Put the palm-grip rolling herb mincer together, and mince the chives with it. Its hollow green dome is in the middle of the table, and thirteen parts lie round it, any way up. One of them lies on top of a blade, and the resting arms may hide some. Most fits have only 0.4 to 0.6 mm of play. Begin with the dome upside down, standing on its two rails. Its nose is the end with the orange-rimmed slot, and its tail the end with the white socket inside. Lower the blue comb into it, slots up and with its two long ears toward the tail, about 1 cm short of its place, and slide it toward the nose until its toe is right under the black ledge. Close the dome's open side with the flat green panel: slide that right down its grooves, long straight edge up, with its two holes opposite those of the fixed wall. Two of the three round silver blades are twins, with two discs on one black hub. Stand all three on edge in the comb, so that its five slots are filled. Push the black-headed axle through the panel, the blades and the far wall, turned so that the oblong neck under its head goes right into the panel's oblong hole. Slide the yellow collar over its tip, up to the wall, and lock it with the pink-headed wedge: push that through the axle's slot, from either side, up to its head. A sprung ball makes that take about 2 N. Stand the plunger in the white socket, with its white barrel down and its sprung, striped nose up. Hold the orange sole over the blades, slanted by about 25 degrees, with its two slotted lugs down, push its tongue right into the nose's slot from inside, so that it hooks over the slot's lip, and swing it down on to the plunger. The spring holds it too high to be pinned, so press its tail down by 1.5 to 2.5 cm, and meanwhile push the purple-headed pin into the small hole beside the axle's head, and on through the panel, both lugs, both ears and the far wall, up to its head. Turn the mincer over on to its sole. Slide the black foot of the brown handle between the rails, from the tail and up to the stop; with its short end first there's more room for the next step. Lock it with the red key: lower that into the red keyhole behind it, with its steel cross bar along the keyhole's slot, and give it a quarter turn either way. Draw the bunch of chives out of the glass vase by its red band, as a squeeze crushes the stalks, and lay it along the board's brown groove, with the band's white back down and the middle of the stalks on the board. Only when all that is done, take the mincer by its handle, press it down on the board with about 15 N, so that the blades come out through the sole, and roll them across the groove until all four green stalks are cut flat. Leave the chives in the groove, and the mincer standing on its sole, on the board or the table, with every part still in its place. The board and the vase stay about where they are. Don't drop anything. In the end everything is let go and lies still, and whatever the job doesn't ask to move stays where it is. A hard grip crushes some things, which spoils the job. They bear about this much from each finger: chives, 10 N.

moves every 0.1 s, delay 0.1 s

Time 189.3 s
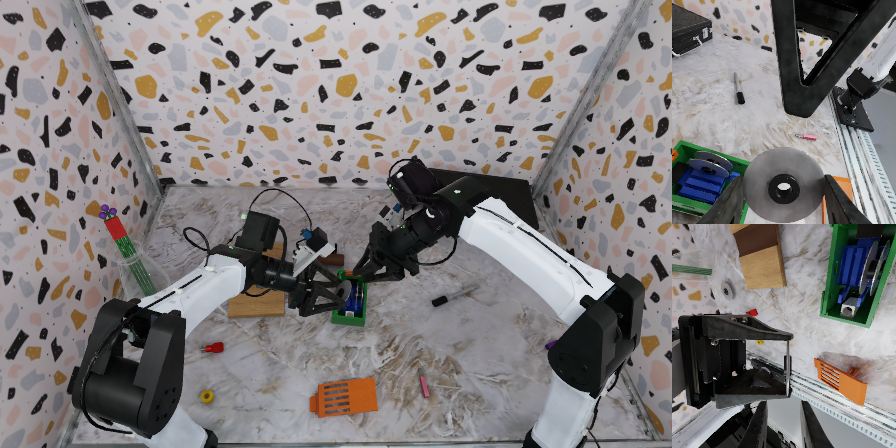C548 R516656356438578496578561489024 L509667353594533495507466406058

R492513498
R491511498
R492512499
R493513499
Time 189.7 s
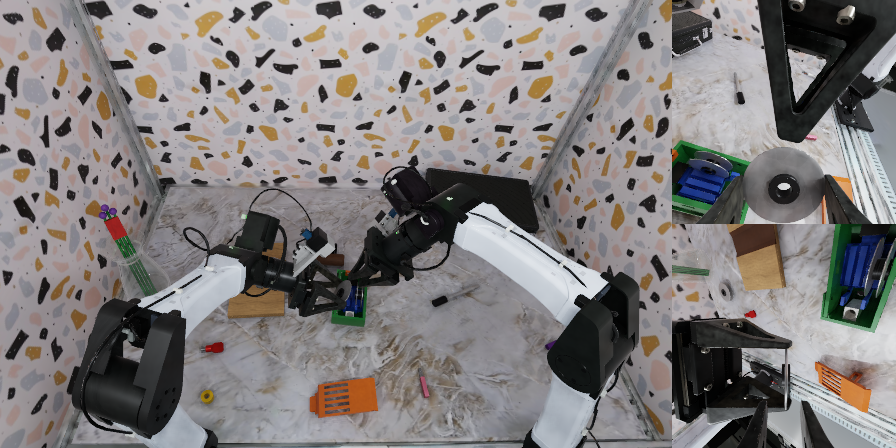C548 R514659356438578496578562489024 L509667353594533495507466406058

R494513499
R494514499
R494515498
R495515498
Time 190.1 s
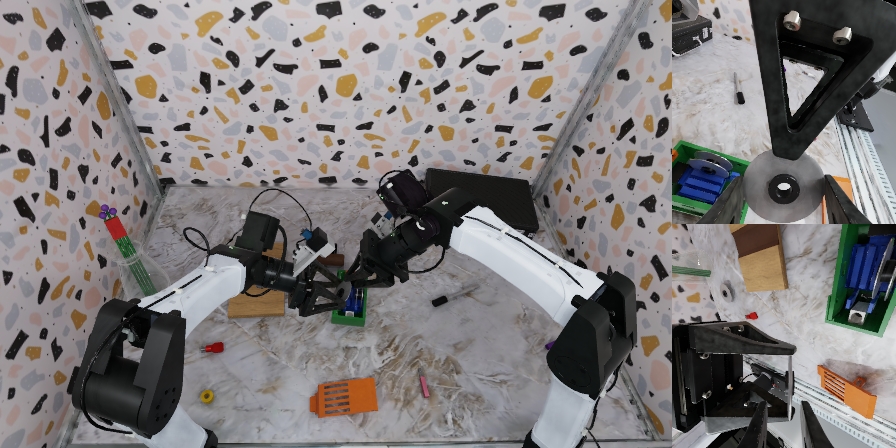C548 R512660356437578497578562489024 L509667353594533495507466406058

R497513498
R498510499
R500509499
R500509498
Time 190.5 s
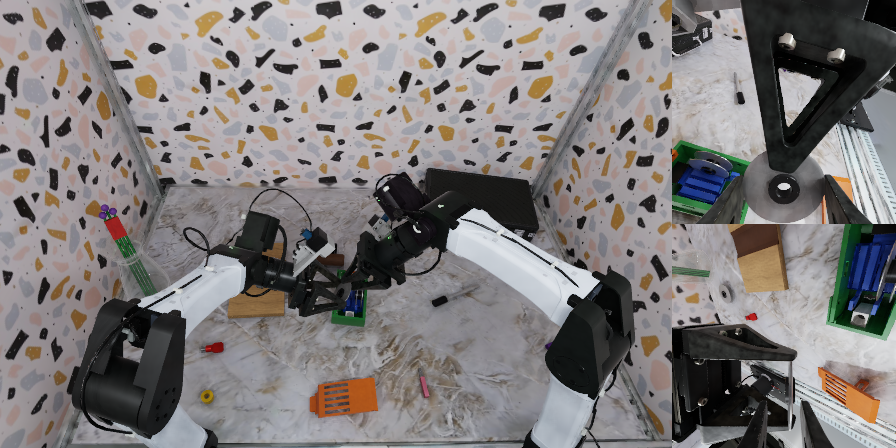C548 R511662356437578497577562489024 L509667353594533495507466406058

R500509498
R500509498
R500507498
R500504499
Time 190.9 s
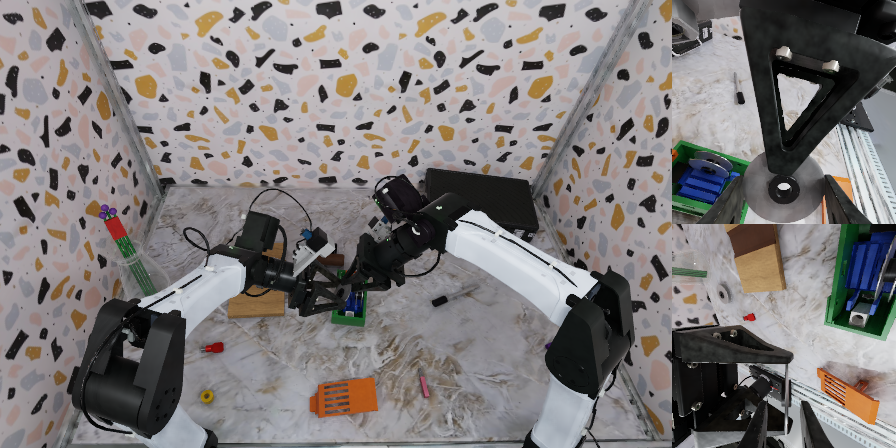C548 R511663355438578496578561488024 L509667353594533495507466406058

hold
hold
hold
hold
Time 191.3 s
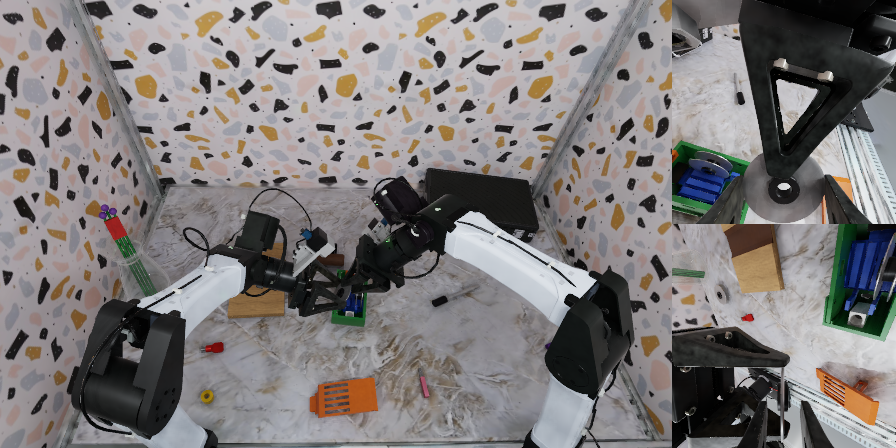C548 R511664355438578497578561488024 L509667353594533495507466406058

R500500500500500501476
R500500499500500501476
R500499499500500501493
hold
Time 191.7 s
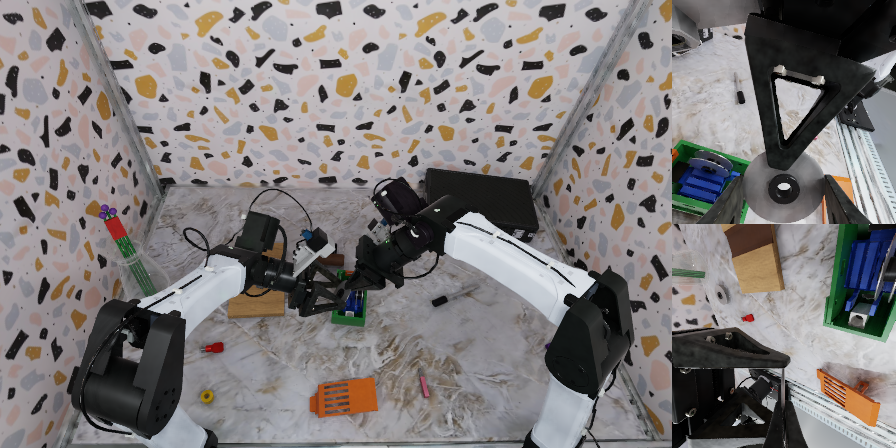C548 R511664355438578496578561487002 L509667353594534495507466406059

R501498499
R501498499
R501498499
R501498499
R501498499
R501498499
R501498499
R501498499
R501498499
R501498499
R501498499
R500498499
R500498499
R500498499
hold
R500498499 L500499500500500500526
R500498499 L500499500500500500526
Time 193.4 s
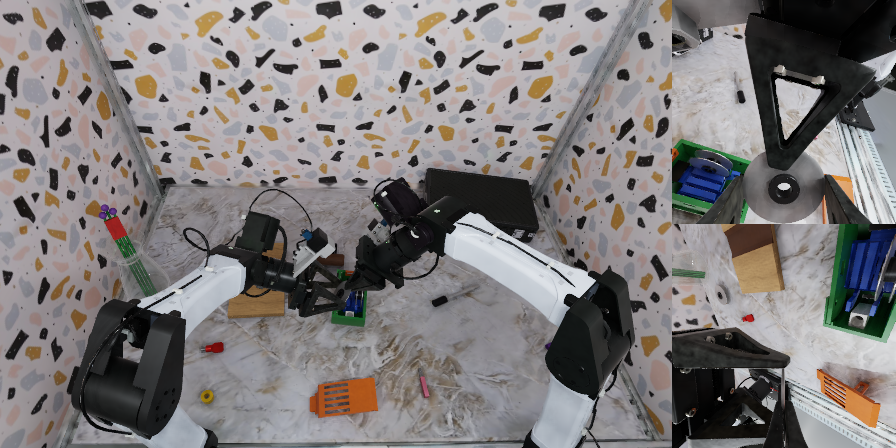C548 R511665355438578497578562487002 L509668353594534495507466406061

L500499500500500500523
R499498501
R499498502
R498498502
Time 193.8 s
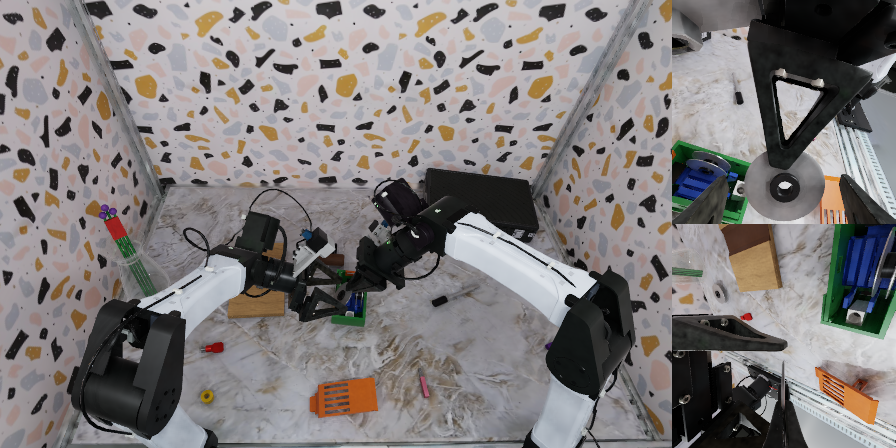C548 R511665355438578496578561487002 L509667353594533495507466406083

R498498501
R498498501
R498498502
R499498502
R499498502
R499498501
R499499501
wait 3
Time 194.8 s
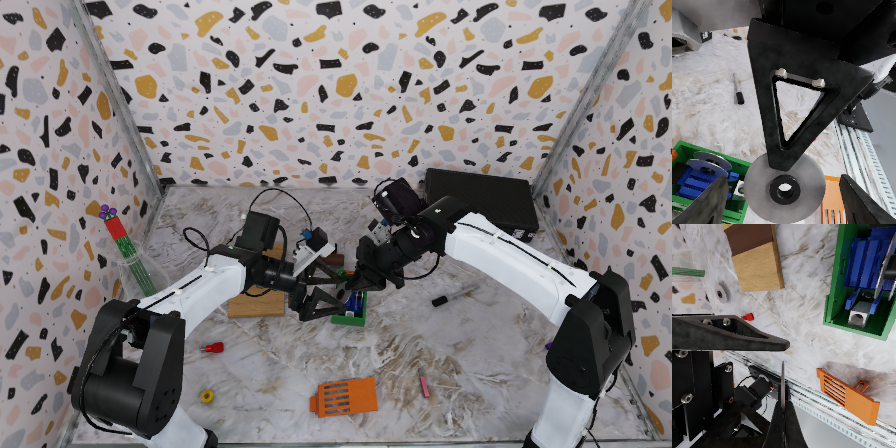C548 R511664355438578496578562488002 L509667353594533495507466406083

hold
R500505505502501495499 L489497502
R499509510503502491499 L478493503499499500500
R502519522507505481499 L467489503
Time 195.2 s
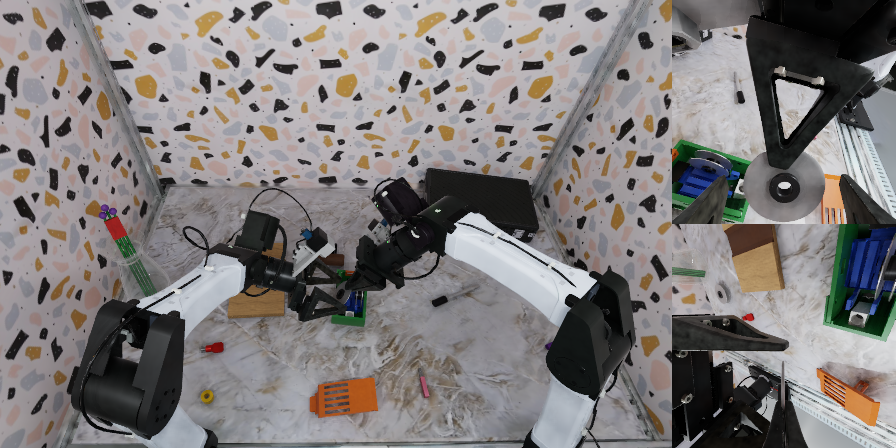C548 R511664355438578497578562488002 L507666353594534496508467406083

R503534529509506472499 L462488499
R509549533510508462499 L462498495502503499500
R517555534511508457499 L463509493505505498500
R524550533513508455499 L473533493513508499500
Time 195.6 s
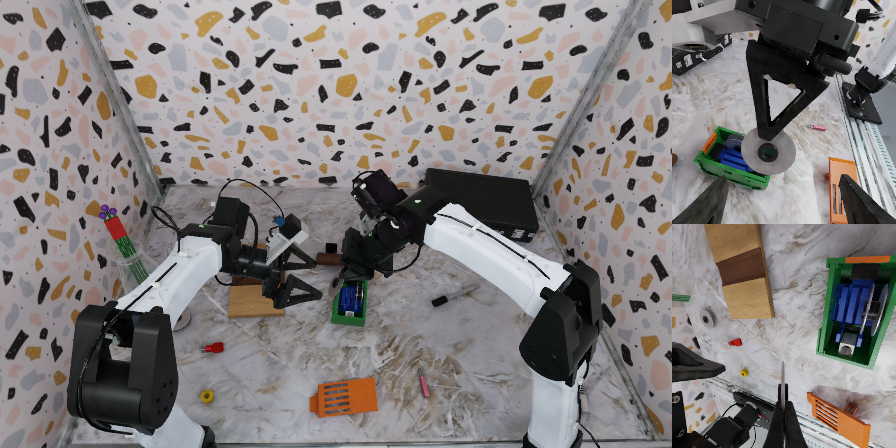C548 R508667364454588509588547492002 L495661357593537502512475404083

R529542531515507455499 L483547494520510500500
R530533525513506461499 L492555493527511501500
R529527519511504466499 L493559496532511502500
R526522511506503475499 L492558499535510503500
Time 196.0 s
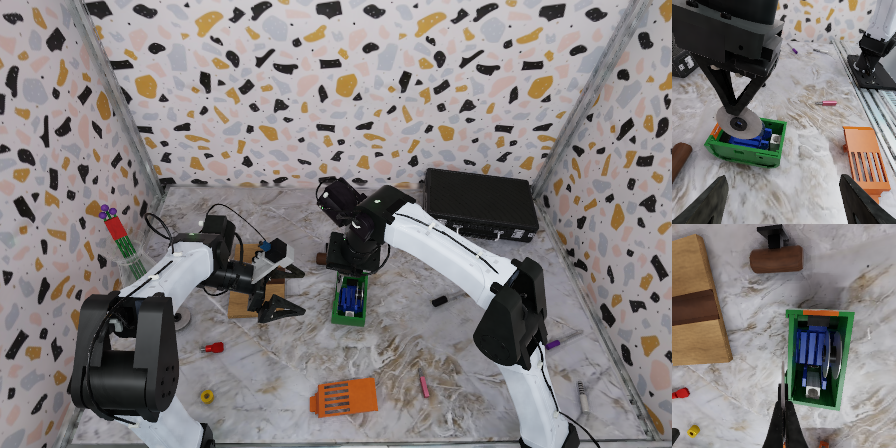C548 R510675372485596524598518492002 L489673355593538501503495400083

R522518507503503481499 L491556501536509504500
R517516503501502486499 L492547500531507504500
R513515503500502489499 L493538500525506503500
R510516502499502490499 L495525502516504502500
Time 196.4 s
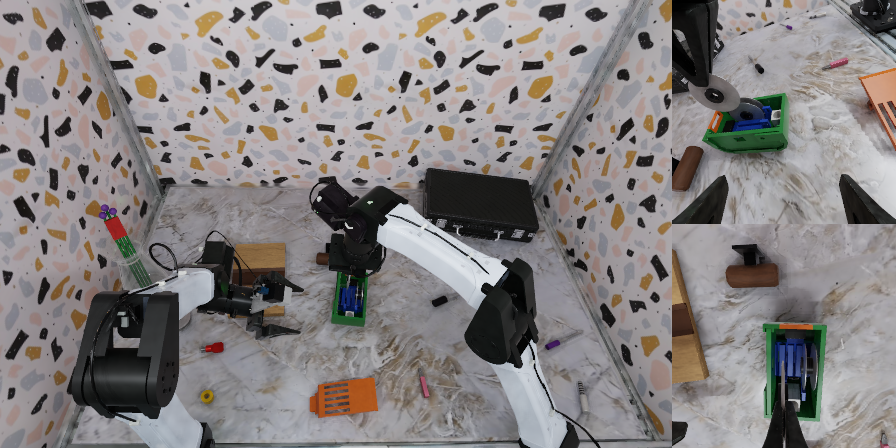C548 R514676374496596528599507491002 L487687354591540506494528404083

R509516502499501491499 L497517501508502501500
R508515501499501493499 L498514498
R506509499499501495499 L498513495
R504504499 L498514493495499499500
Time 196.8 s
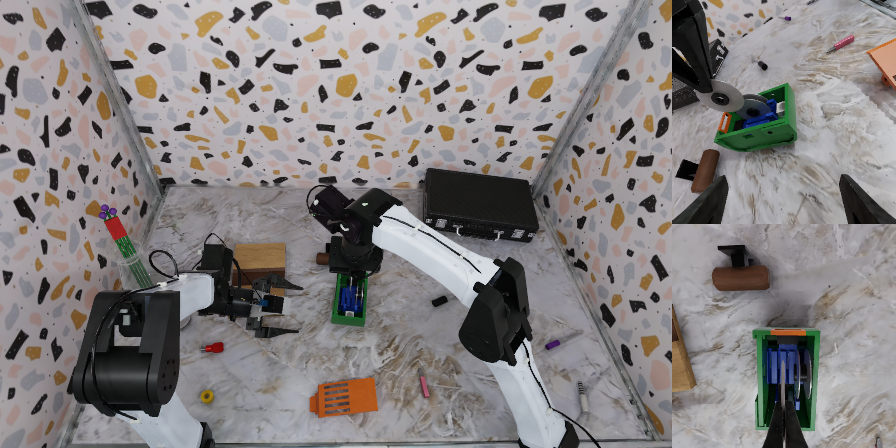C548 R515679375501596528600502491002 L486689356591540510491542410083

R502504498 L498514492494499499500
R500503499 L499512493494499499500
L500506496496499499500
hold
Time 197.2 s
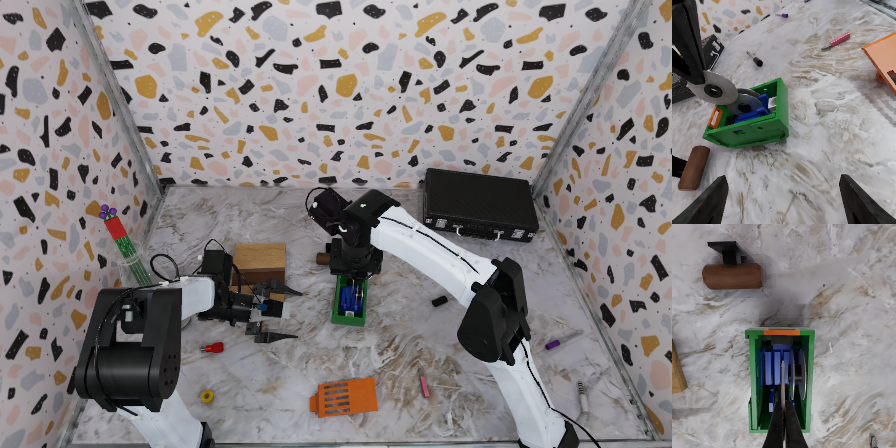C548 R516680375504596528600499491002 L486692354591541509491539408083

hold
hold
hold
R499505500500502503499
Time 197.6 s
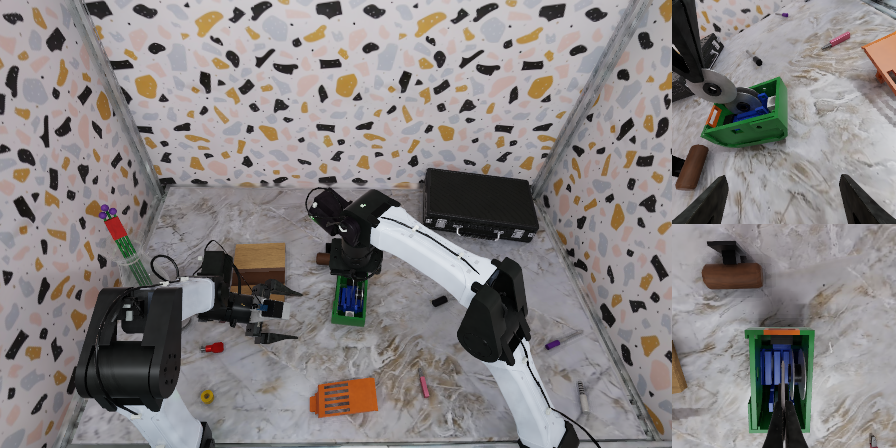C548 R516680375504596528600499491002 L486692354591541509492538408083

R500511499499503505499
R500515499499503504499
R498507500500502506499
R495496503503501507499
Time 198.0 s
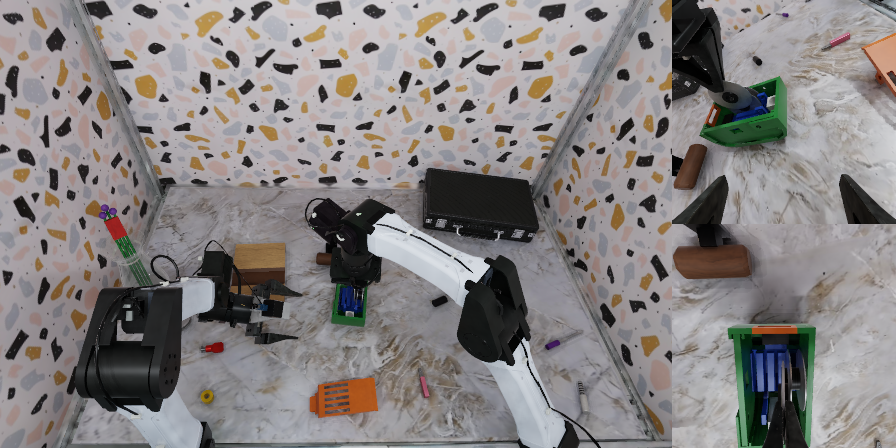C548 R517687373506597524599496489002 L486693354591541509492538408083

R496493502502501507499
R496493501502501506499
R496496500502501505499
R497499500502501505499
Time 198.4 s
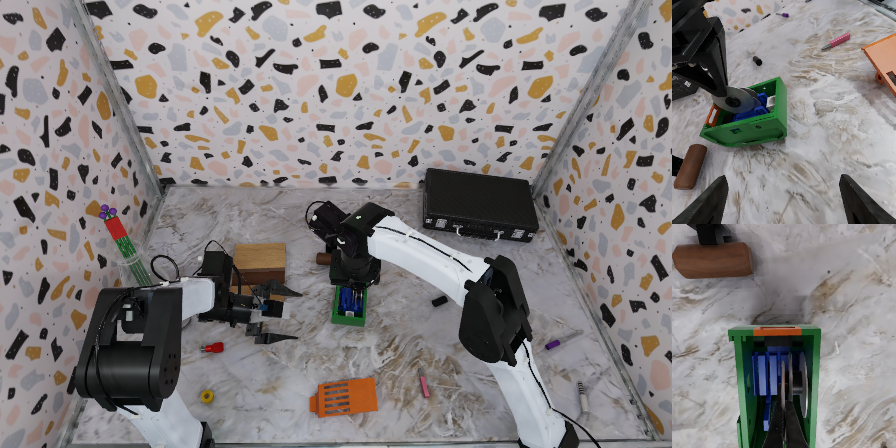C548 R517689373505597525599498489002 L486693354591541509492538408083

R497501501501501505499
R498501502501501504499
R497501501501500504499
R497501501501500504499
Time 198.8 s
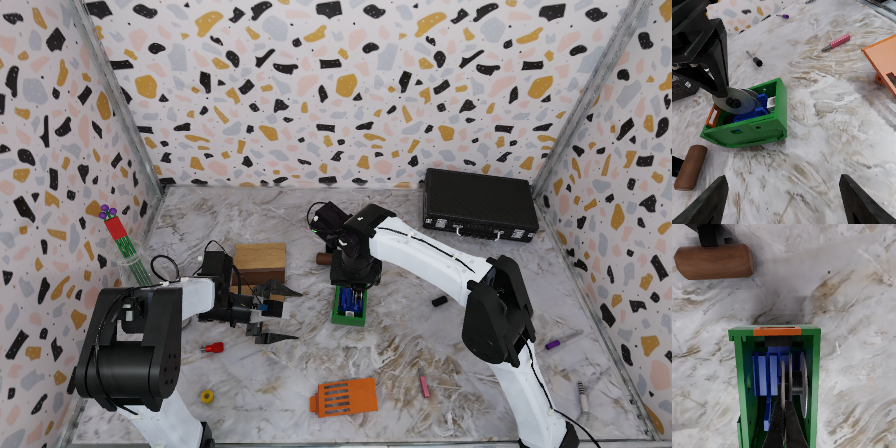C548 R517689373504597526599499488002 L486692354591540509492538408083

R497501501500500504499
R498501502500500503499
R497501502500500503499
R496501501500500503499
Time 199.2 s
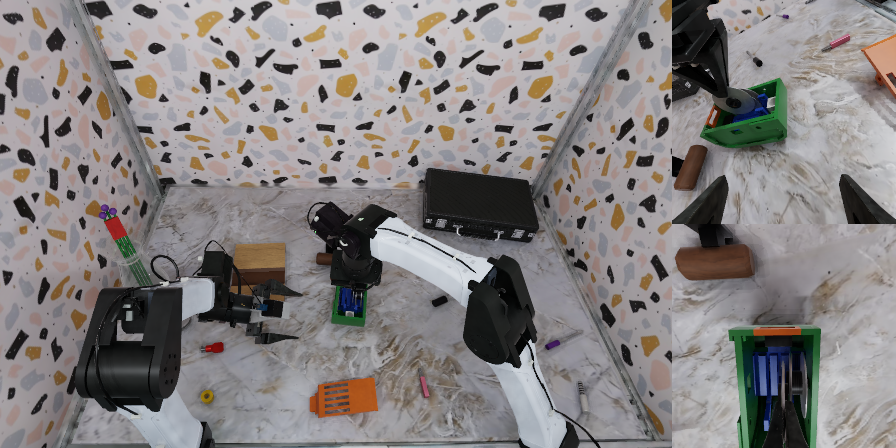C548 R517689373504596526599500488002 L486692354591540509492538408083

R496501500500500503499
R497501501
R497501501
hold
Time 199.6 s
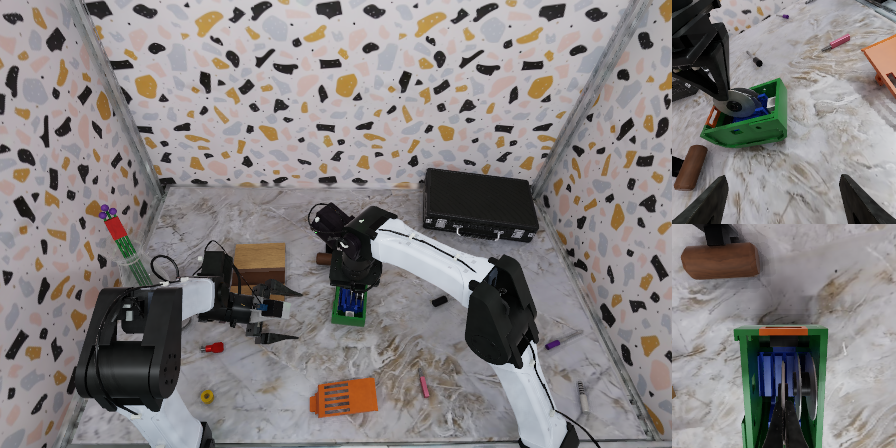C548 R516689373501596526599503489002 L486692354591540509492538408083

R503497500
R504497500
R504497500
R503497500
R502497501
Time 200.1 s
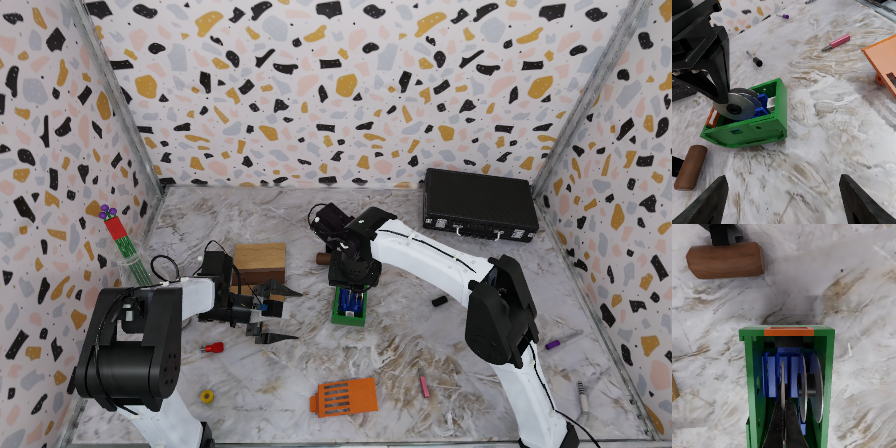C548 R515690373499596526599504489002 L486692354591540509492538408083

R502497501
R502497502
R502499501
R501499501
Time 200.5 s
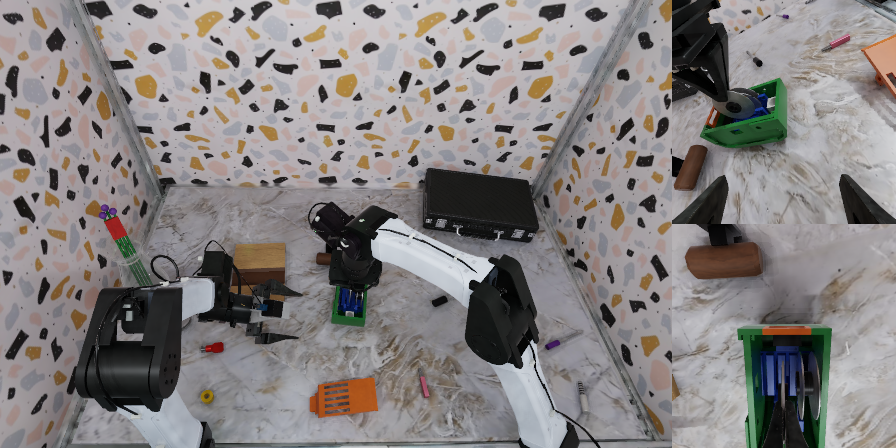C548 R515689373500597526599503488002 L486692354591540509492538408083

hold
hold
R501499502
R503499503501499499499
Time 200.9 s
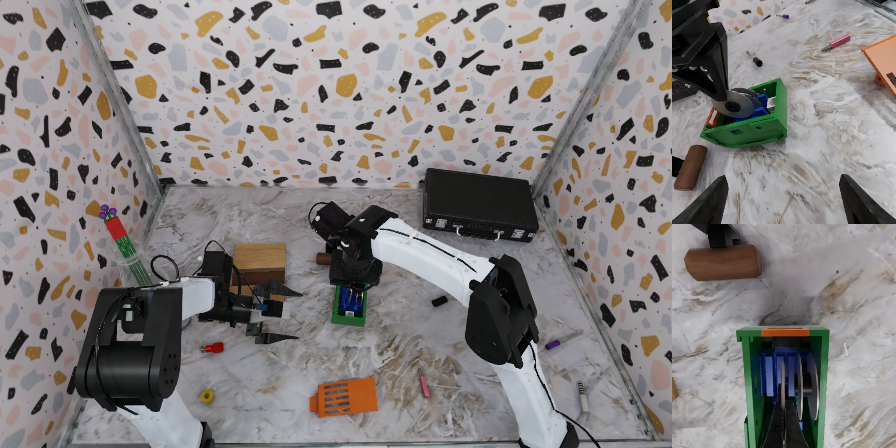C548 R516689374500596526599503488002 L486692354591540509492538408083

R502499503
R502499502
hold
hold
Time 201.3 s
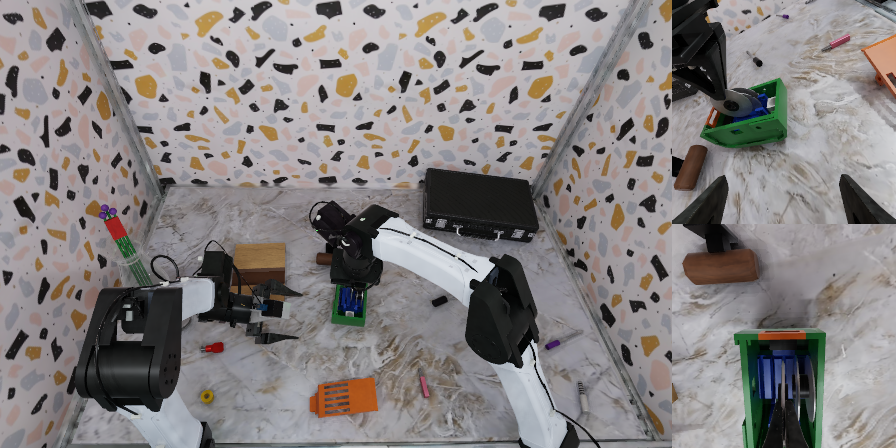C548 R516689374501596527599502488002 L486692354591540509492538408083

hold
R500502500
R499504500
R499507500
R500510499
R500513499
R500515498
R500514499
R500512499
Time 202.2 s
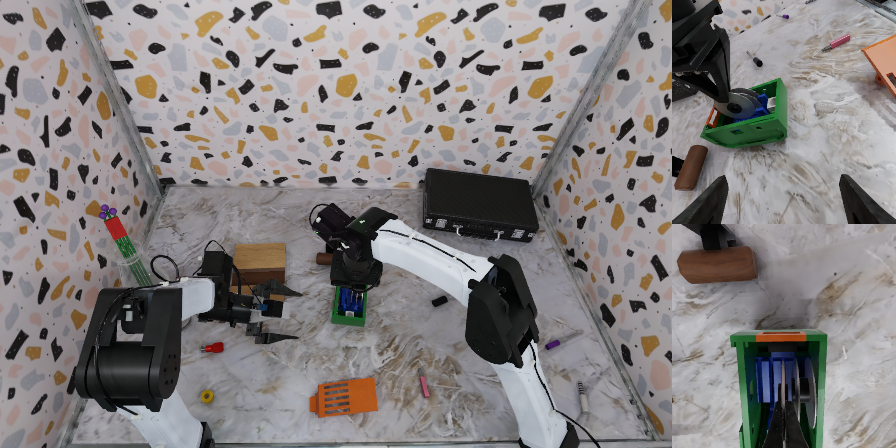C548 R516691374501596527599502488002 L486692354591540509492538408083

R500509499
R500507499
R500507498
R500507498
R500507498
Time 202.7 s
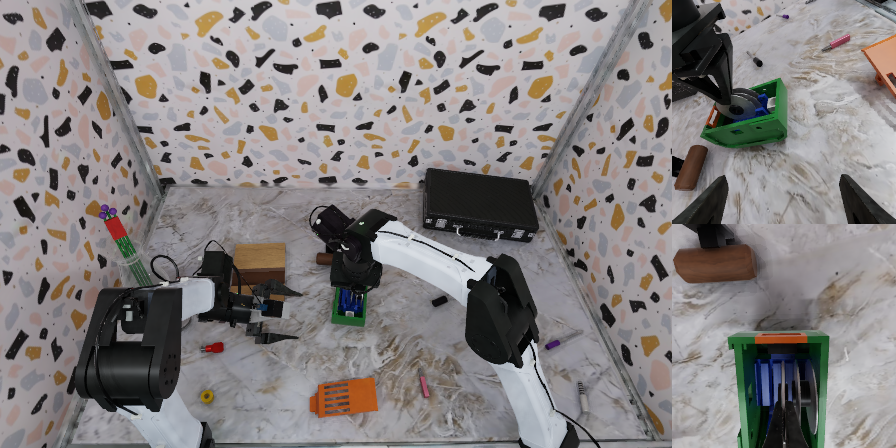C548 R516692374501596527599502488002 L486692354591540509492538408083

R500505499
R500503498
R500502498
hold
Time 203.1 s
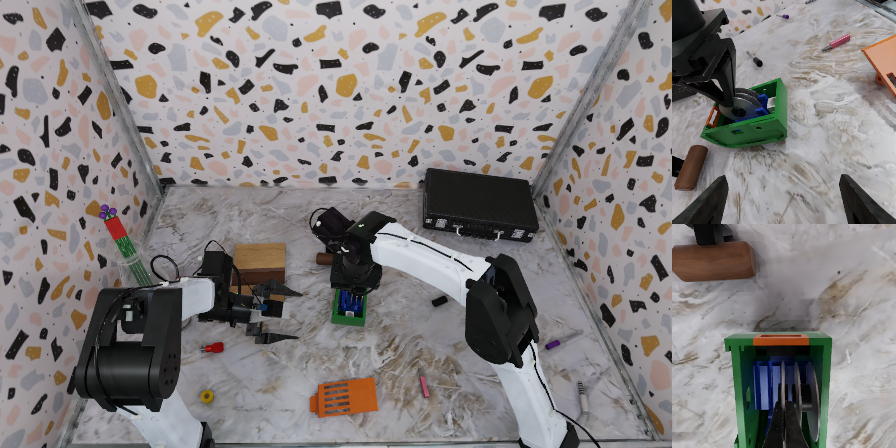C548 R516693374501596527599502488002 L486692354591540509492538408083

hold
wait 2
R501500499499501500514
R500500499499501500507
hold
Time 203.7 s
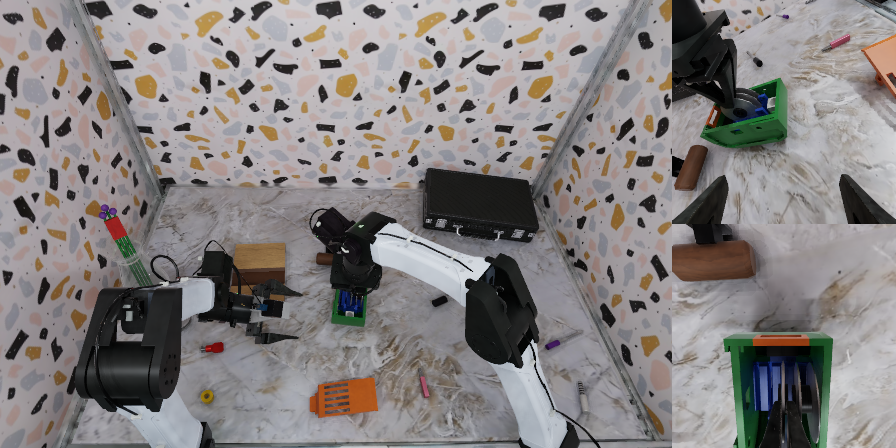C548 R516693374501596527599502489011 L486692354591540509492538408083

hold
hold
hold
hold
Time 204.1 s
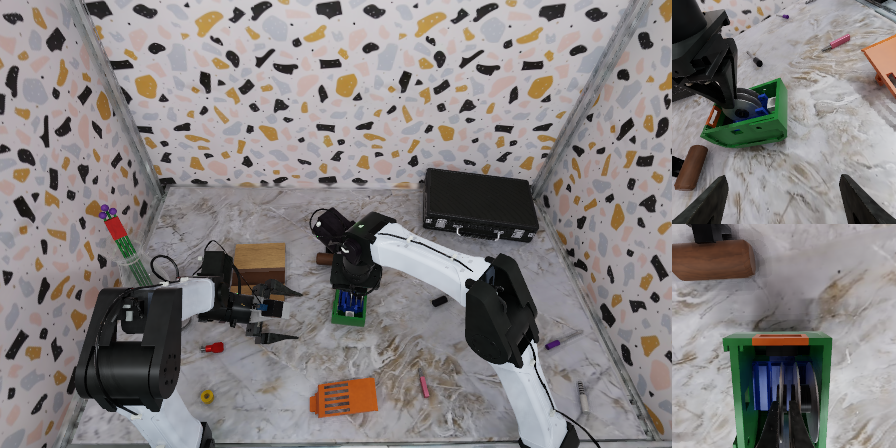C548 R517693374501596527599502489007 L486692354591540509492538408083

hold
R498499501
R498499501
hold
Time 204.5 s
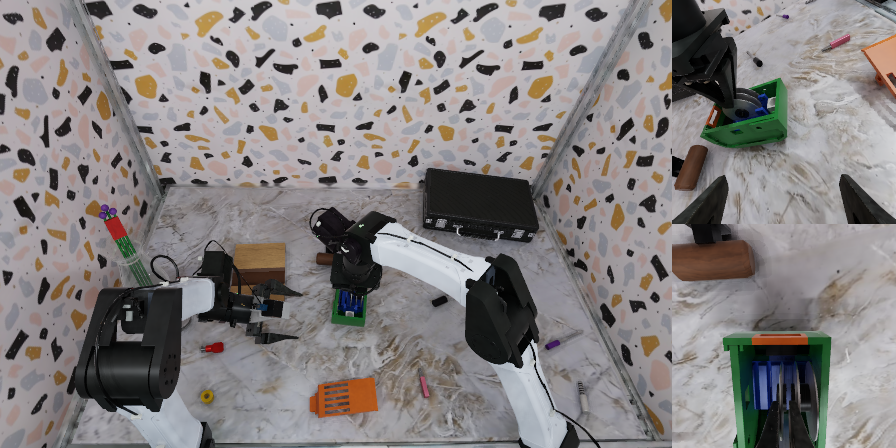C548 R516693374501596527599502488007 L486692354591540509492538408083

hold
hold
hold
hold
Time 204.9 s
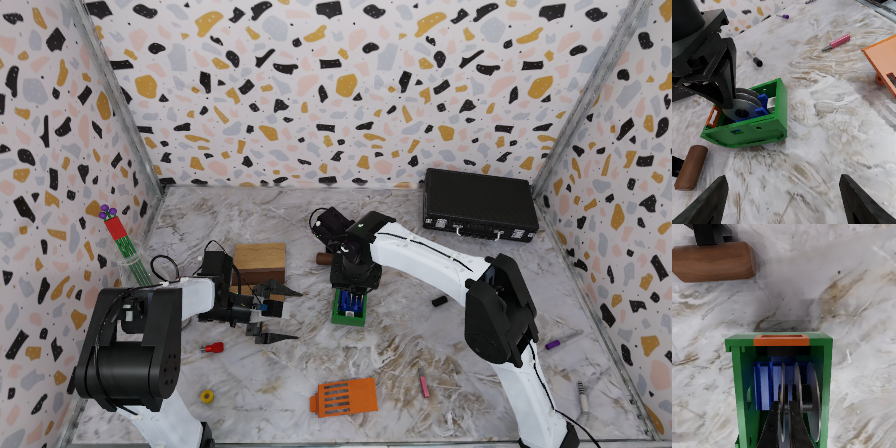C548 R516693374501596527599502488007 L486692354591540509492538408083

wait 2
R500490497 L495494501496497500500
R500480494 L490488502492493500500
R500472492 L481475503486486500500
R501468491 L474466504480480499500
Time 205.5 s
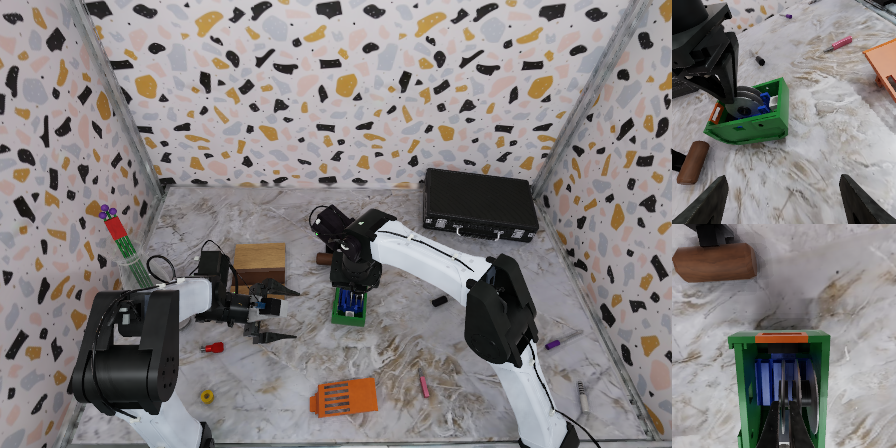C548 R516691374501596527599502488007 L484690354591540511496535406083

R502475491 L467468505476474501500
R503483492 L463476505472471503500
R504490494 L460492505470469506500
R503490496 L458503506470468508500
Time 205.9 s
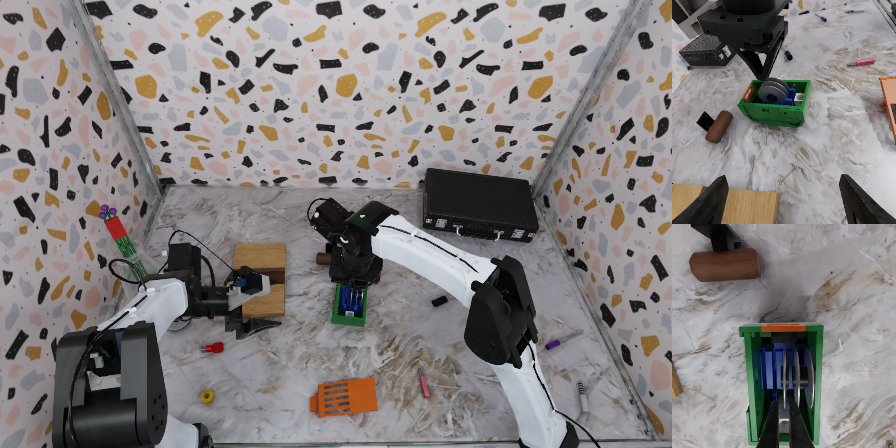C548 R516686373502597526599502487007 L474680355587543526520517404083

R501490497 L455513508472467510500
R501490497 L452517510474466512500
R500490498 L449521512477465513500
R500490498 L446522513479464514500
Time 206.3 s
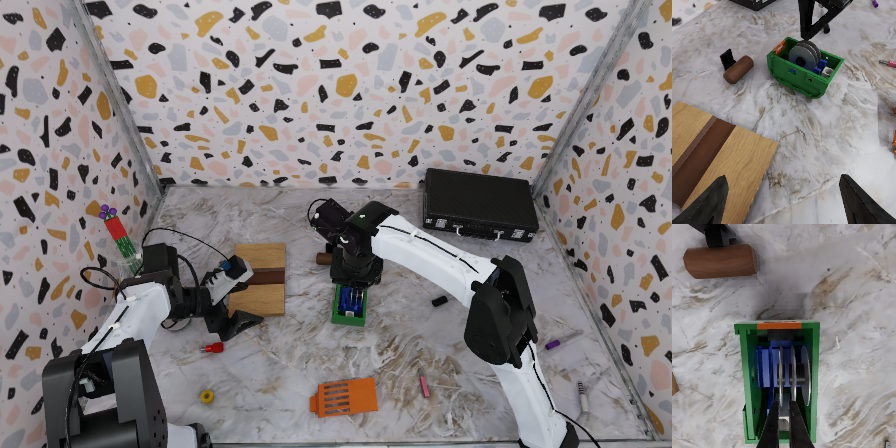C548 R516686372502597525599501487007 L462683356573557538549494413083

R500491499 L444522512482464514500
R501495499 L442521512485464514500
L443519510487465514500
R501503500 L444517507488465513500
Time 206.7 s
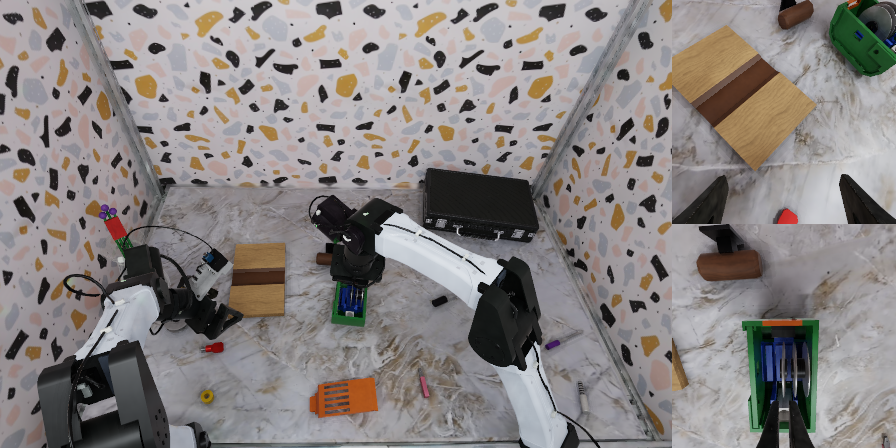C548 R516683372500596527599503488007 L447688358552572546576486436083

R501504500 L448515504490467512500
R501504500 L449512503492469511500
R501504500 L452510502494470511500
R501503500 L454508501495471510500
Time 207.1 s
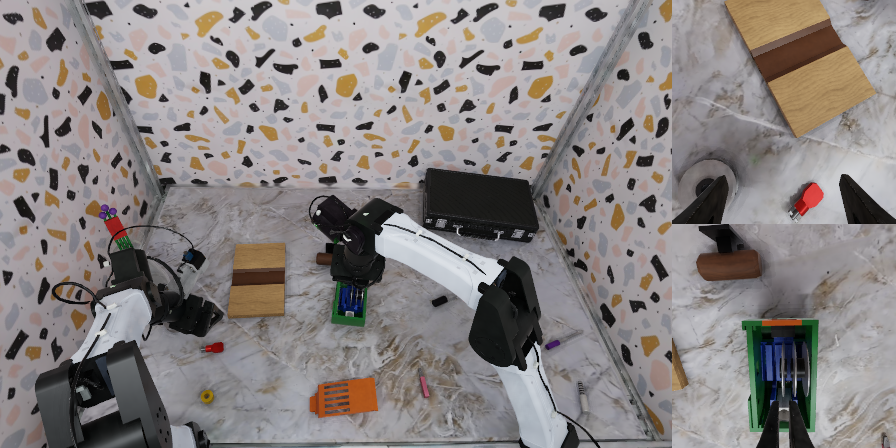C548 R516683372501596527599503488007 L434693358531581550592488463083

R500502501 L456506500495473510500
L456504500496474510500
L460503500497476510500
L463502500498478509500
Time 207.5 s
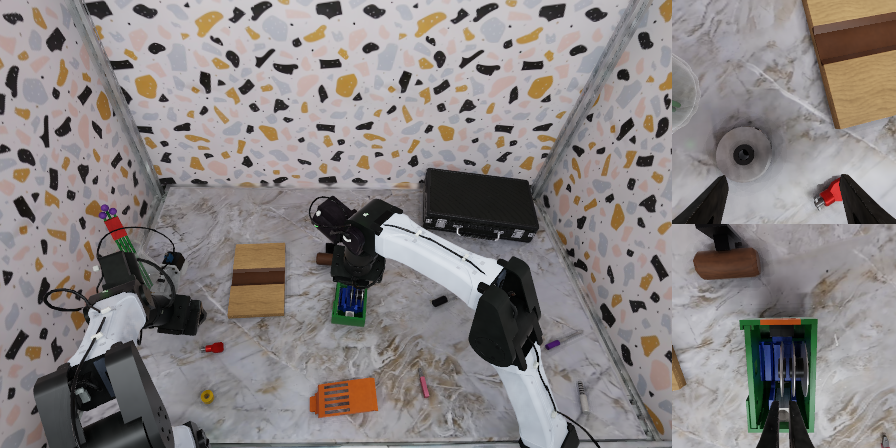C548 R516683372501596527599502488007 L424695357514586549599492487083

L473501501499484507500
L480500502500490506500
L486499503501494505500
L488499504501496505500
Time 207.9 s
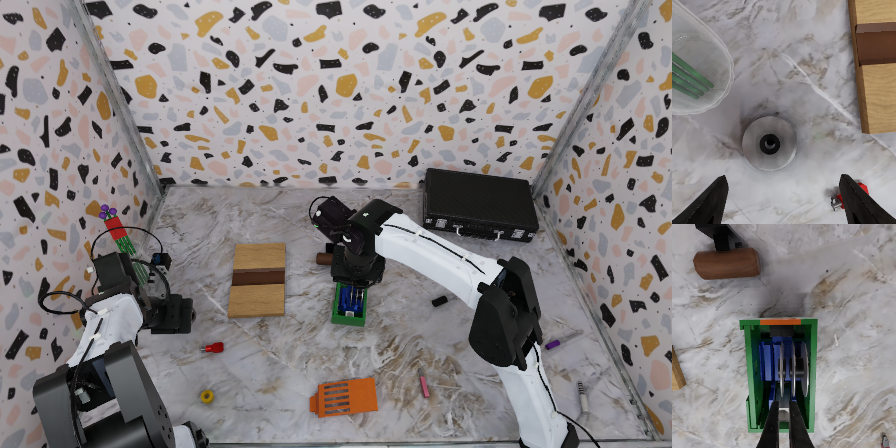C548 R516683372501596527599502488007 L419696356505587549600495500083

L489499504501496505500
L489499504501496505500
L491499504501497504500
L494500502501498503500
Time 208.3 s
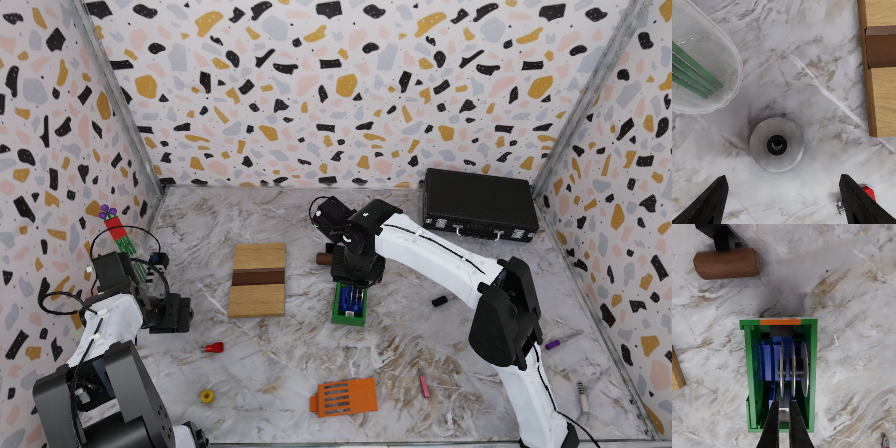C548 R516683372501596527599502488007 L417695357501587549600497502083

L497500501
hold
hold
hold
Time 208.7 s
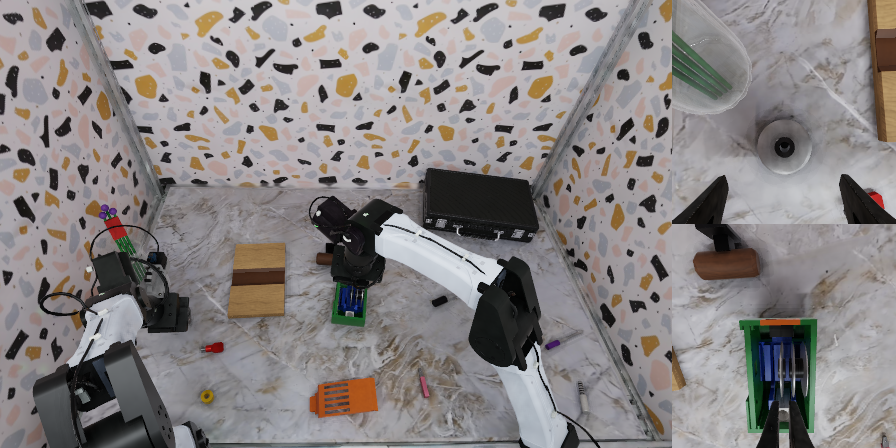C548 R517683372501596527599502488007 L415695357499587550600499504083

hold
L502507502
L503515505500502499500
L503524506
L502528507
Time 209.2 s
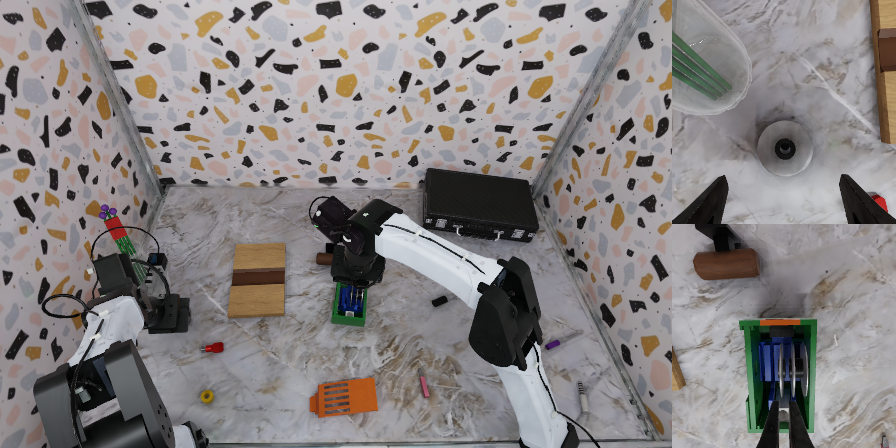C548 R517683372501596527599502488007 L415697357498587550600500504083

L502526508
L501516508
L501511510
L502511510
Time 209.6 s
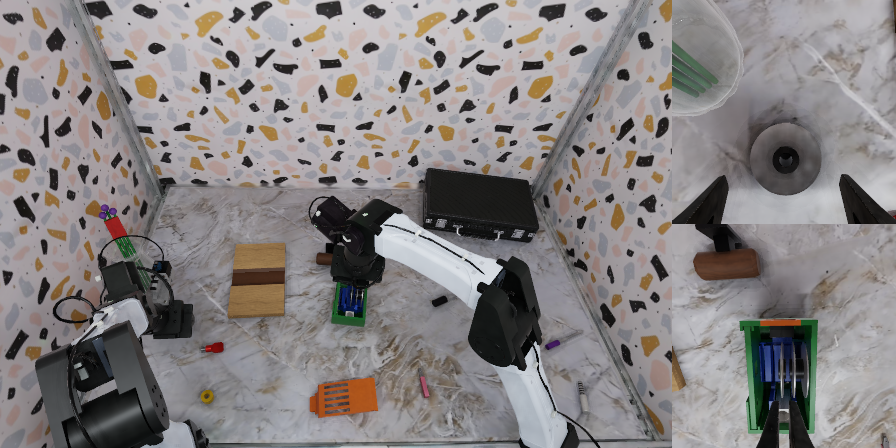C548 R516683372501596527599502488007 L415704358499587549600499504083

L503513508
L504514506
L504511505
L503510505
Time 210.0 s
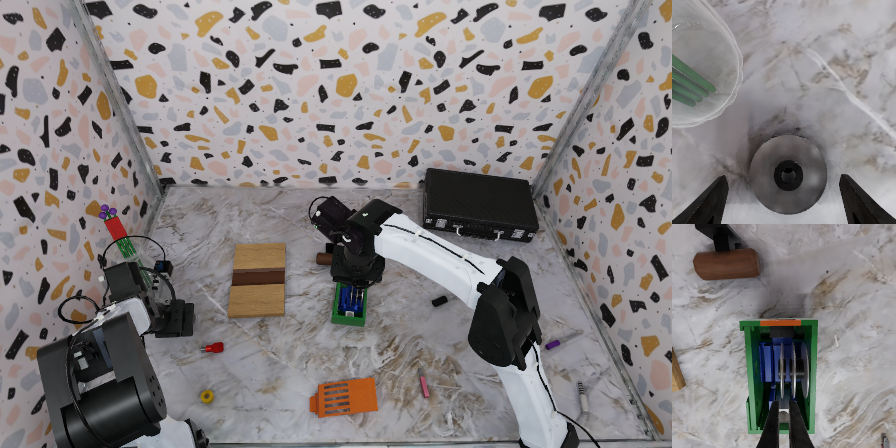C548 R516683372501596527599502488007 L415707360499586550600499504083

L504511505
L504513505
L504511504
L504509502
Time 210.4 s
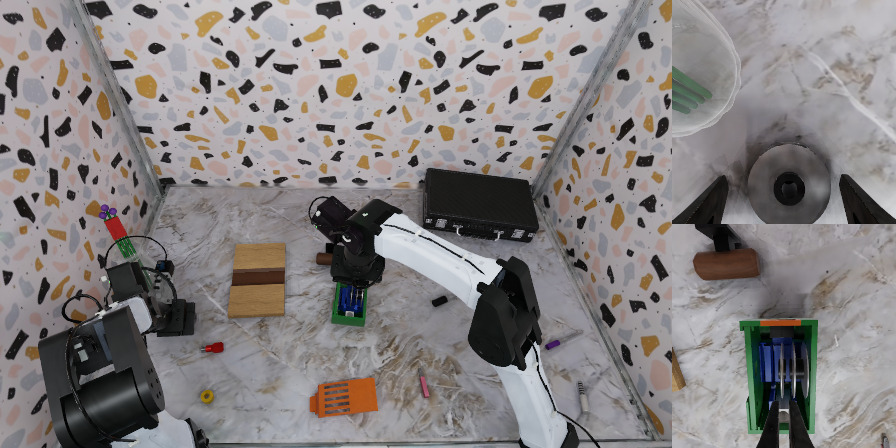C548 R516683372501596527599502488007 L415709362499586551600499504083

L504506501
L504506500
L504506500
L504507499
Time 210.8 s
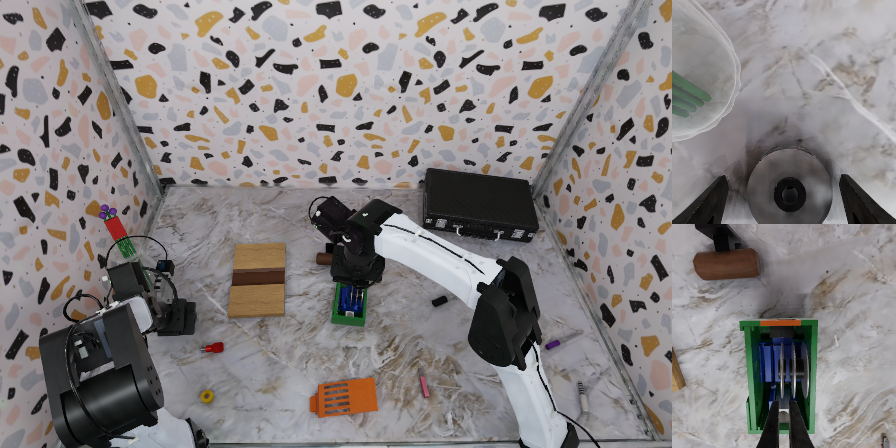C548 R516683372501596527599502488007 L415709362499586551600499504083

L504506499
L503503499
L501501500
hold
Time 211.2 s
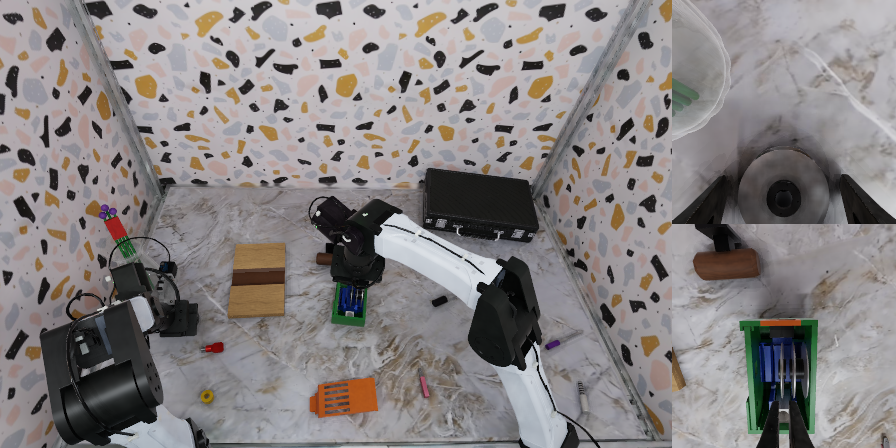C548 R516683372501596527599502488007 L416710362500587550600499503083

hold
hold
L500500500500500500460
L500500500500500500460
L500500500500500500460
